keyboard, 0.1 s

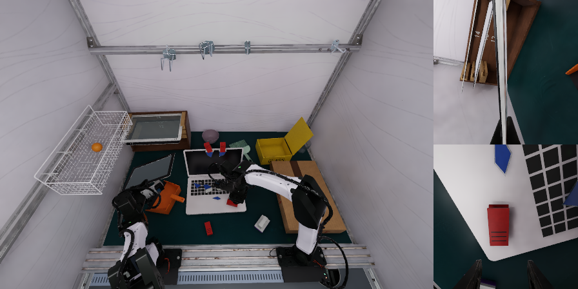R 97 812 371, 1 100 3, 30 -3 95, 46. L -346 750 426, -7 26 96, 34 92 -22, 5. Camera 890, 0 75 66, 100 0 0

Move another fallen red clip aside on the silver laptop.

R> x1 L> a1 f12 k1 e1 j2 x4
